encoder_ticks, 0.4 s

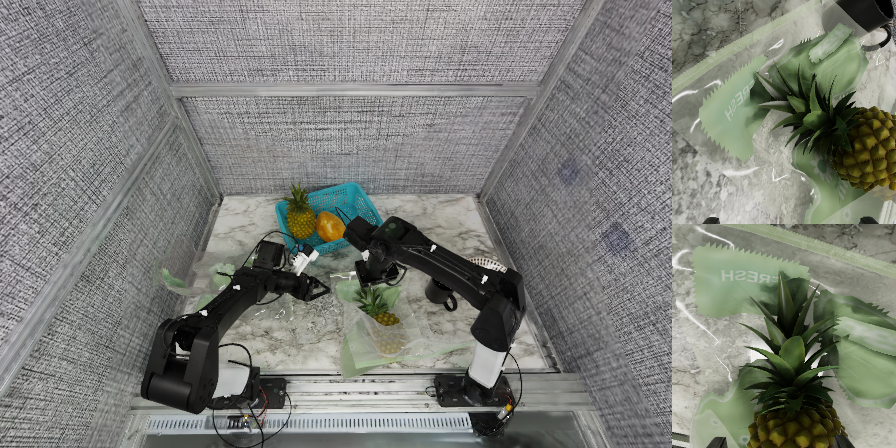R joints 48 107 101 -79 2 32, 250 -36 171, 9 5 -100, 27 -96 -2, 50. L joints -13 78 43 -26 50 4, 251 112 134, 13 -82 -56, -58 -52 63, 64. Camera -121 66 887, 63 0 -78, -1 -100 0
2590,3260,3197,1146,2074,2409,50,1896,2930,2536,1757,2612,2091,64

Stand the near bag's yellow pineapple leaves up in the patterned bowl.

2585,3273,3206,1125,2076,2421,50,1881,3138,2488,2077,2680,1650,63
